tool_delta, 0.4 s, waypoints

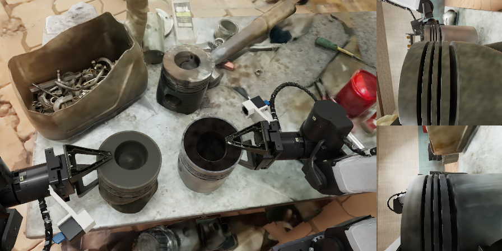R 149 487 222, -100 8 -5, 8 100 0, 60. L -83 491 177, 93 6 35, -4 100 -6, 59. Camera 634, 12 87 48, 99 -14 0

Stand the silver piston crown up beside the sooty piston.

R487499500502492501459 L501496500500501502460
